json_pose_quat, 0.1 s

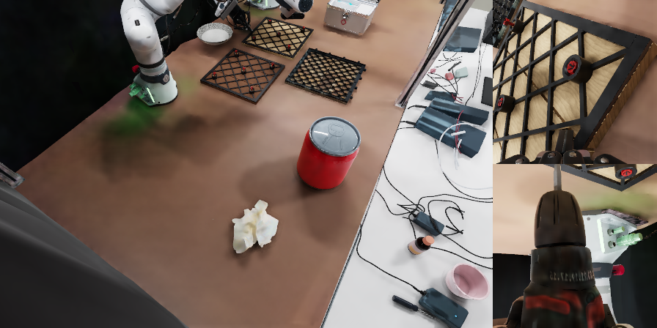R 215 308 188, -60 74 -30, -78 -62 3, 61. L 89 137 34, 79 5 -61, -50 -53 -69, 0. Camera 852 -1149 859, -30 48 -83, 85 52 0
{"right": {"position": [0.215, 0.308, 0.188], "rotation": [0.248, -0.723, 0.359, 0.536], "gripper": 0.061}, "left": {"position": [0.089, 0.137, 0.034], "rotation": [0.232, -0.790, 0.426, -0.376], "gripper": 0.000}}

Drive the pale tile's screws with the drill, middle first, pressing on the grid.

{"right": {"position": [0.268, 0.316, 0.204], "rotation": [0.283, -0.697, 0.392, 0.530], "gripper": 0.021}, "left": {"position": [0.089, 0.137, 0.031], "rotation": [0.231, -0.791, 0.426, -0.373]}}
